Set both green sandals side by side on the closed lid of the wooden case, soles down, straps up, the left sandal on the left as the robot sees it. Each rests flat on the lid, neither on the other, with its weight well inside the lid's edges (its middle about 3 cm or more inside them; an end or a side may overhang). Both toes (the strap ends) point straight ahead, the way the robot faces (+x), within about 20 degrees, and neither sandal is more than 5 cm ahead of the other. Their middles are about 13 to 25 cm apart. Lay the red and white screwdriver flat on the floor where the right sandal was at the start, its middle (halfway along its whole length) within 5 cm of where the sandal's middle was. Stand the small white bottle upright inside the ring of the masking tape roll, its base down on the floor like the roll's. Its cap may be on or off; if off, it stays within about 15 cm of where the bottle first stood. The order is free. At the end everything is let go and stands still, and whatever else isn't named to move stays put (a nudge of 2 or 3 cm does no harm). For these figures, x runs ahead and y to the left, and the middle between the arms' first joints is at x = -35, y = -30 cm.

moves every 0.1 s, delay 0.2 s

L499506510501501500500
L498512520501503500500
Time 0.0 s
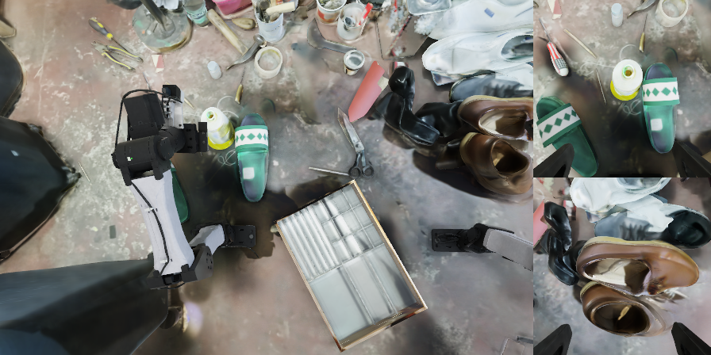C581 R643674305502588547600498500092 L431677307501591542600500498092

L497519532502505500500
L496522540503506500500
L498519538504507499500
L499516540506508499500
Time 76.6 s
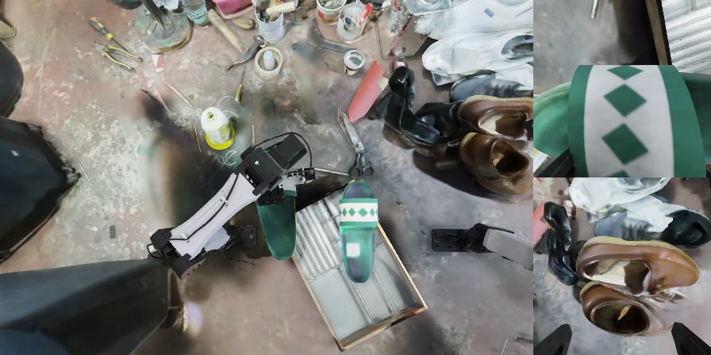C581 R643674305502588547600498500092 L483703275499600499512499401078

L523508489504499498490
L526510487504500498490
L532514481503502498490
L526509488503501498490
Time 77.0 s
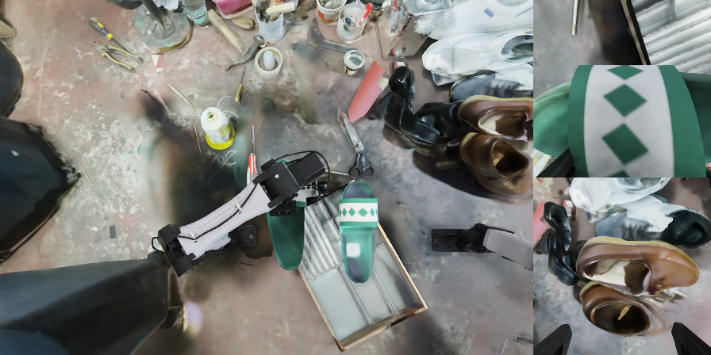C581 R643674305502588547600498500092 L490706270498600499508499400078

L524513490503499497490
L523516490503499496490
L524520487503500497490
L524517489502500496490
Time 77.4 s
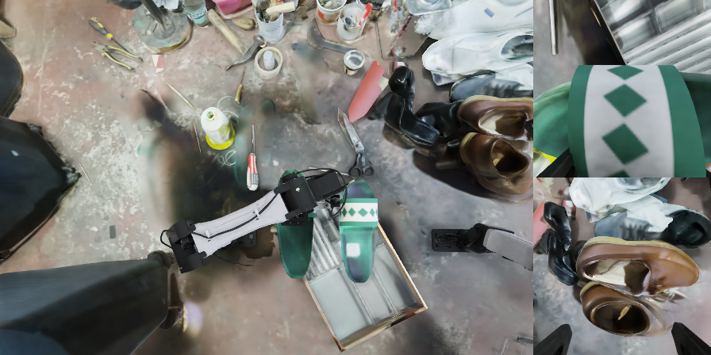C581 R643674305502588547600498500092 L497711263496600498501498400078

L520514495503499495490
L516512498503498495490
L513510499502498495490
L512508499502498496490
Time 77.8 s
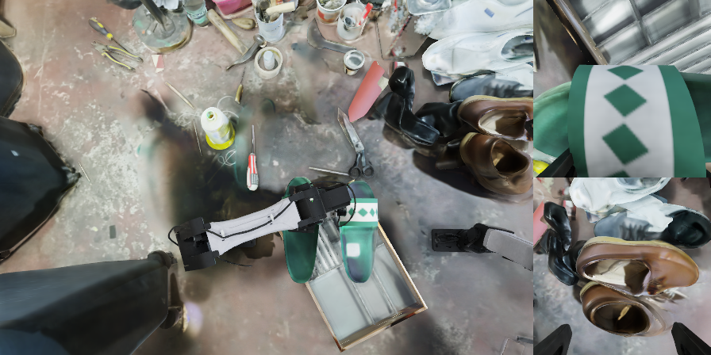C581 R643674305502588547600498500092 L502719258494600498498498400078

L511506500502498496490
L510504500502498496490
L508504500502498496490
L508504500502498496490
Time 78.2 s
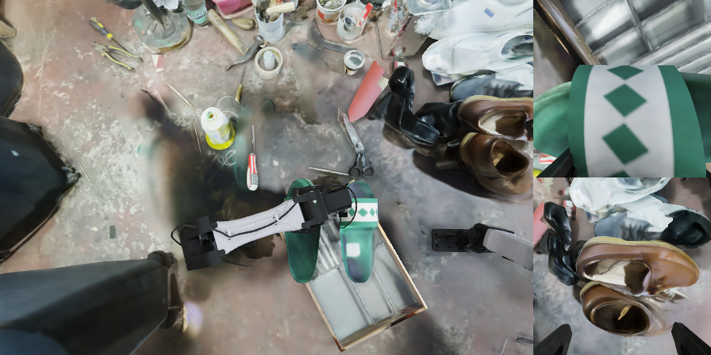C581 R643674305502588547600498500092 L504724258494600499497498400078

L507504500502498496490
L507501501502498496490
L507499501502498496490
L507497501502498496490
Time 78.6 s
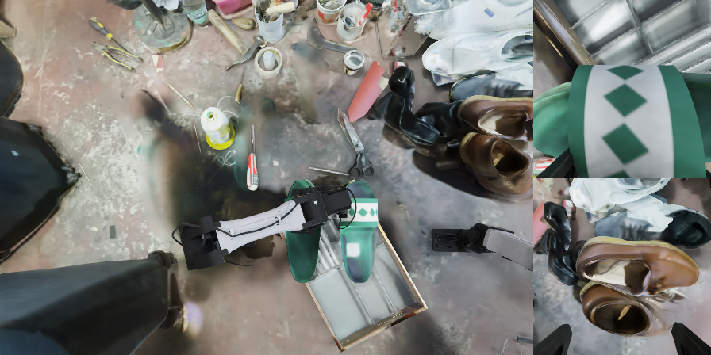C581 R643674305502588547600498500092 L504726257495600499497498400078

L507497501502498496490
L507497501502498496490
L507497501502498496490
L506497501502498497490
L505497501502499497490
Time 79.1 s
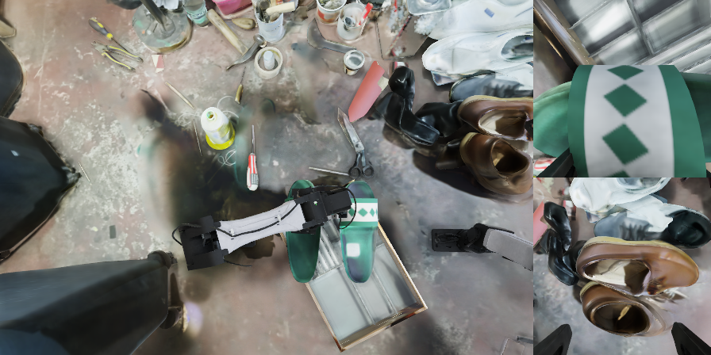C581 R643674305502588547600498500092 L504727257495600499498499400078

L505497502501500497490
L504497502501501497490
L504497502501501497490
L502497501
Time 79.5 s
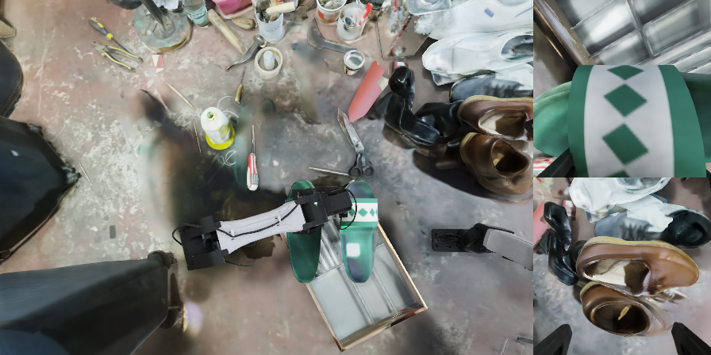C581 R643674305502588547600498500092 L505727257495600499500499400078

L497497500
L495497499
L495497499
L495498499
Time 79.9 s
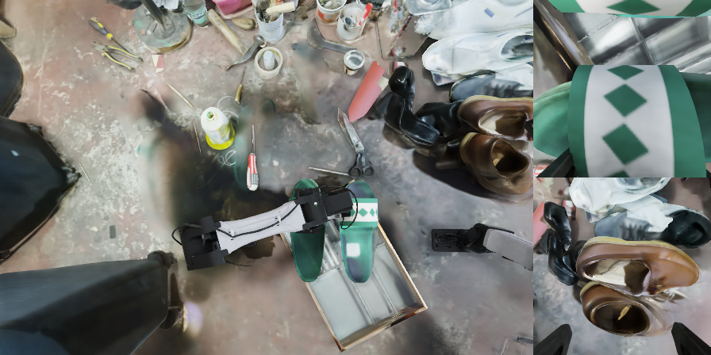C581 R643674305502588547600498500092 L507727258500600500500500400078

L495499499
L495500499
L495500499
L496500500
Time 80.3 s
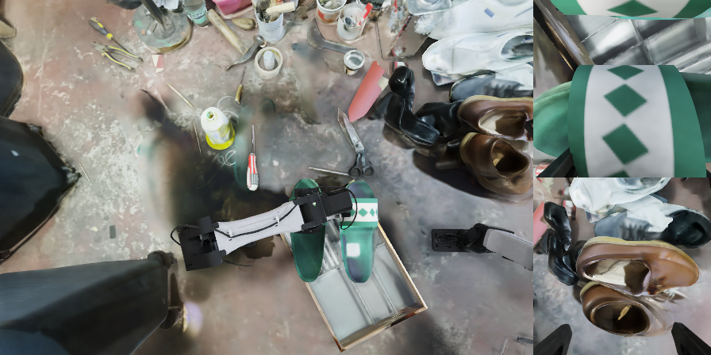C581 R643674305502588547600498500092 L507726258500600500499500400078

L497500500
hold
hold
hold
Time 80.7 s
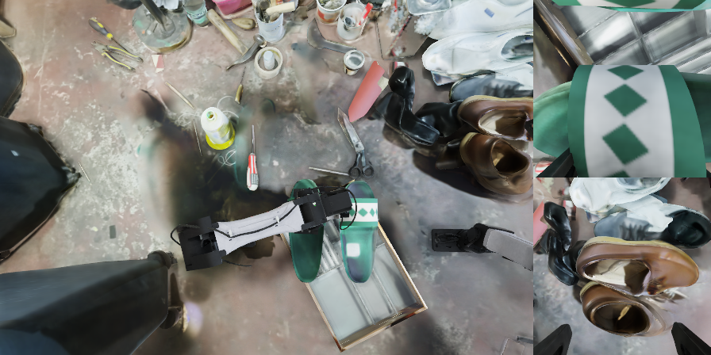C581 R643674305502588547600498500092 L506726257499600500499500400078

hold
hold
L501500500500500500515
L501499500500500500515
L501493500500500500512
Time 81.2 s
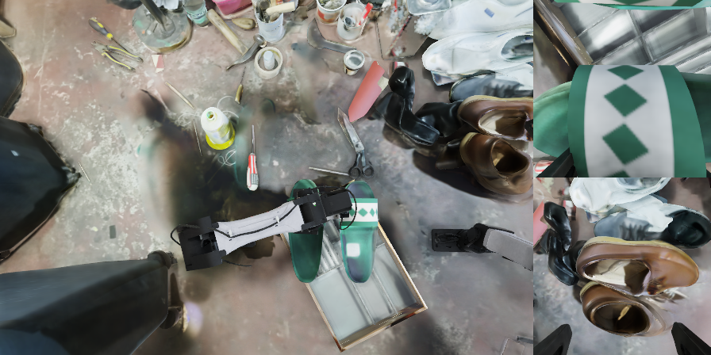C581 R643674305502588547600498500092 L506726257498600500499500400079

L501486501
L502472501
L503460501
L502445500
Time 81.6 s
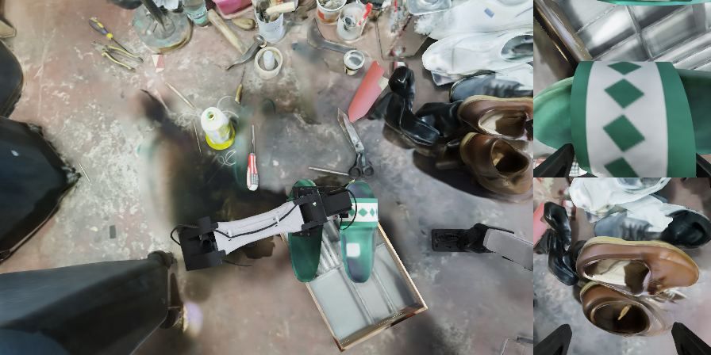C581 R643674305502588547600498500092 L505724257497600500499499400091

L498436499
L494454498
L490479497499500505500
L488501496498500508500
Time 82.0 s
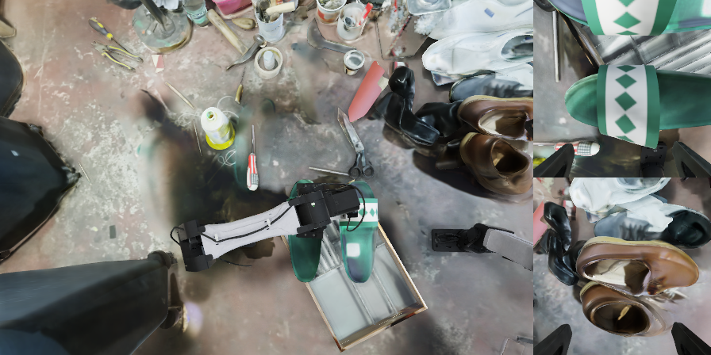C581 R643674305502588547600498500092 L509709258503600501499501400091

L494504498499500506500
L499504500499500503500
L501504501
L502504502
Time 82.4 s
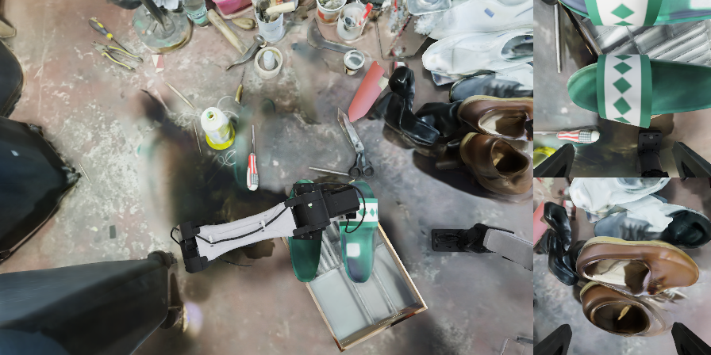C581 R643674305502588547600498500092 L506703257500600500498500400091

L503504501
L502503501
L502501501
hold
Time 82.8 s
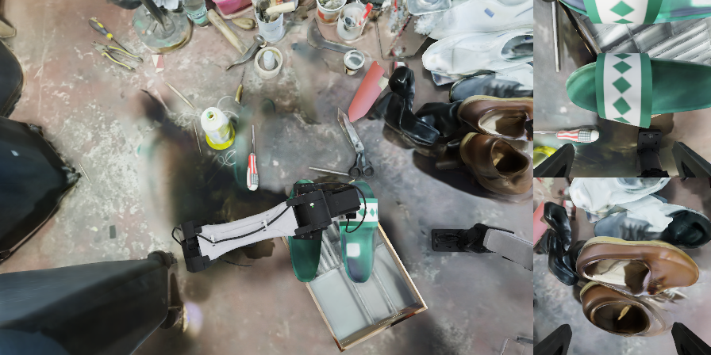C581 R643674305502588547600498500092 L506703257498600500498500400091

hold
hold
hold
hold
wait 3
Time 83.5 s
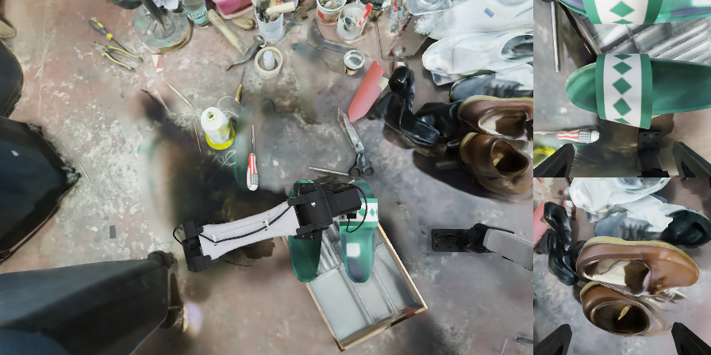C581 R643674305502588547600498500092 L506703257498600500498500400091

hold
hold
hold
hold
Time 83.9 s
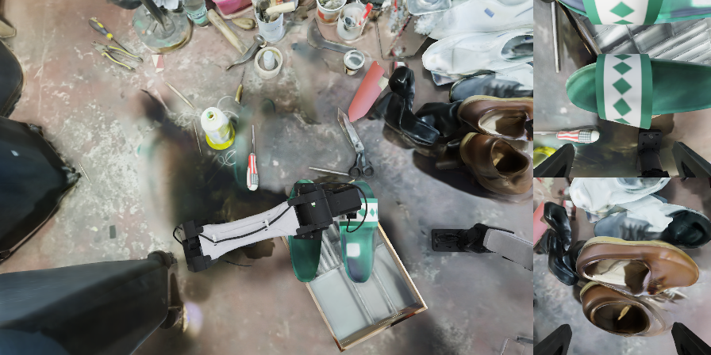C581 R643674305502588547600498500092 L506703257498600500498500400091

hold
hold
hold
hold
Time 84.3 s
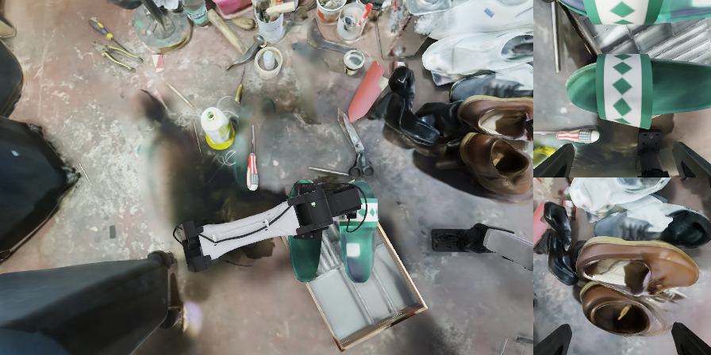C581 R643674305502588547600498500092 L506703257498600500498500400091

hold
hold
hold
hold
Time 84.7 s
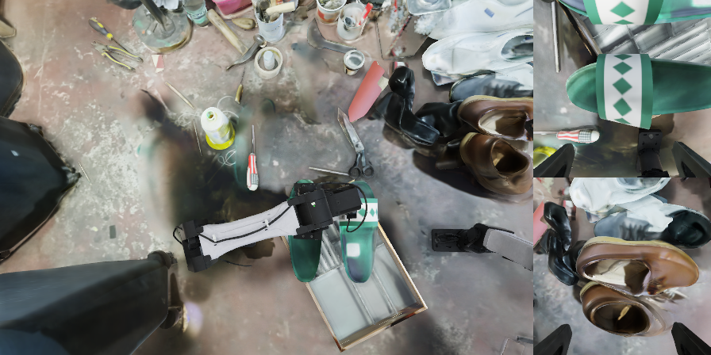C581 R643674305502588547600498500092 L506703257498600500498500400091

done
